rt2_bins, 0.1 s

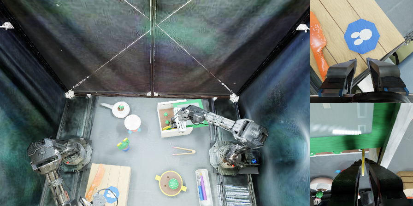R 166 -123 107, -13 33 -93, -98 -16 7, 3. L -264 242 122, 34 -28 -90, -65 -76 -1, 18. Camera -210 -10 1220, 43 -1 -90, 2 -100 2

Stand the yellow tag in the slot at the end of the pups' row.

0 128 128 126 128 128 128 255 128 128 128 128 128 128 188
